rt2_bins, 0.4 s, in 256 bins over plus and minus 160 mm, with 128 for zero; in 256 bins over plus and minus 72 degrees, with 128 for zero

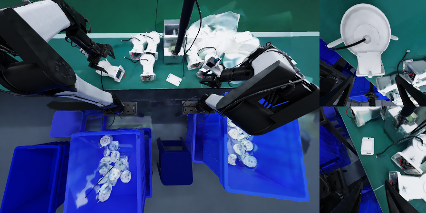R 150 -247 104, 28 58 -77, 90 -44 0, 49. L 246 286 100, -4 -18 -98, 92 -40 4, 95. Camera -84 3 569, 17 -1 -99, -2 -100 0

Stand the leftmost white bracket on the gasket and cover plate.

0 128 128 128 128 128 128 119 128 128 128 128 128 128 0
